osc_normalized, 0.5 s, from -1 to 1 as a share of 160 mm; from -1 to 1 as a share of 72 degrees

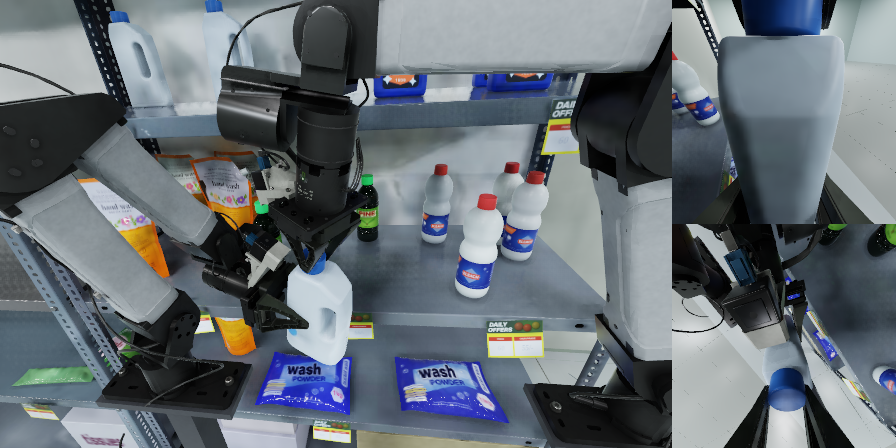R 56 86 214, 16 18 -97, 82 -57 3, 33. L 75 108 105, -30 -94 -15, -95 32 -8, 50. Camera -255 11 420, 89 13 -45, 12 -99 -5

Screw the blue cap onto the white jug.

[-0.003, 0.001, -0.003, 0.001, 0.001, 0.001, 0.33, -0.001, -0.001, 0.001, 0.000, 0.000, 0.000, 0.78]
